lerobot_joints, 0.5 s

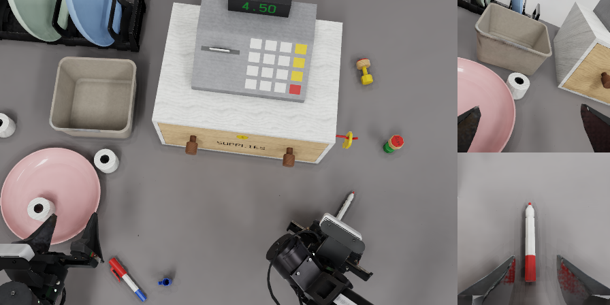R joints 44 86 33 -18 47 67, 271 -221 29, 65 -40 -64, -51 -86 2, 37. L joints -5 13 9 -14 5 -24, 242 270 127, 93 -13 -35, 2 -92 40, 86. Camera 160 5 907, 28 0 -96, 6 -100 2
{"right_j1.pos": 44.2, "right_j2.pos": 85.9, "right_j3.pos": 33.0, "right_j4.pos": -18.3, "right_j5.pos": 47.0, "right_j6.pos": 67.3, "right_grip.pos": 43, "left_j1.pos": -5.2, "left_j2.pos": 13.2, "left_j3.pos": 9.3, "left_j4.pos": -14.3, "left_j5.pos": 4.8, "left_j6.pos": -23.7, "left_grip.pos": 100}

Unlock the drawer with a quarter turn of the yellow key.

{"right_j1.pos": 40.0, "right_j2.pos": 88.7, "right_j3.pos": 31.2, "right_j4.pos": -8.5, "right_j5.pos": 44.7, "right_j6.pos": 60.8, "right_grip.pos": 42, "left_j1.pos": -5.2, "left_j2.pos": 13.2, "left_j3.pos": 9.3, "left_j4.pos": -14.3, "left_j5.pos": 4.8, "left_j6.pos": -23.7, "left_grip.pos": 100}
